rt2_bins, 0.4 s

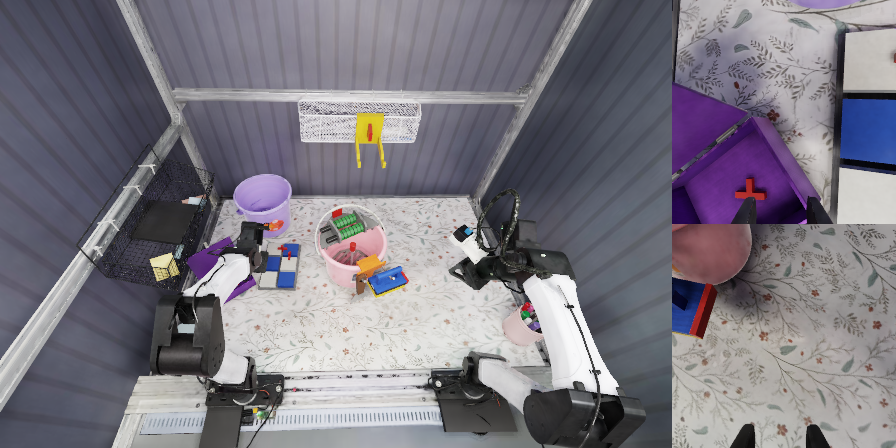R 239 -271 230, 47 34 -81, 56 -83 -3, 28. L 352 338 111, 50 30 -81, 4 -94 -33, 28. Camera -141 71 878, 64 -2 -76, -2 -100 1

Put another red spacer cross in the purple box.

0 128 128 128 128 128 128 177 140 86 132 99 126 121 175
